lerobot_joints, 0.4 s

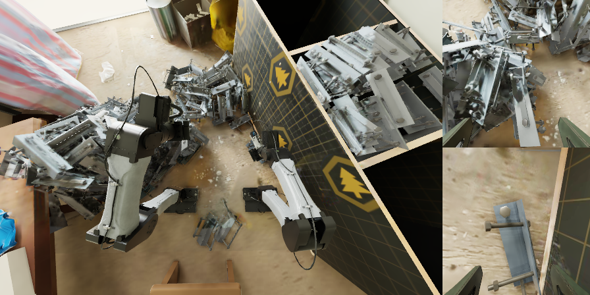R joints 4 68 42 -46 2 -23, 243 -216 85, 32 -1 -95, 43 -89 15, 73. L joints -15 78 99 -84 -8 -14, 281 180 306, 46 3 -89, 2 -100 -3, 92. Camera 82 -1 774, 25 -1 -97, -1 -100 1
{"right_j1.pos": 4.5, "right_j2.pos": 67.8, "right_j3.pos": 42.3, "right_j4.pos": -46.0, "right_j5.pos": 1.7, "right_j6.pos": -23.0, "right_grip.pos": 79, "left_j1.pos": -14.8, "left_j2.pos": 78.5, "left_j3.pos": 98.7, "left_j4.pos": -83.8, "left_j5.pos": -8.4, "left_j6.pos": -13.5, "left_grip.pos": 100}

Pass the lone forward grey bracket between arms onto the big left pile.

{"right_j1.pos": 5.4, "right_j2.pos": 72.0, "right_j3.pos": 37.7, "right_j4.pos": -38.4, "right_j5.pos": 3.3, "right_j6.pos": -22.6, "right_grip.pos": 78, "left_j1.pos": -14.8, "left_j2.pos": 78.5, "left_j3.pos": 98.7, "left_j4.pos": -83.8, "left_j5.pos": -8.4, "left_j6.pos": -13.5, "left_grip.pos": 100}
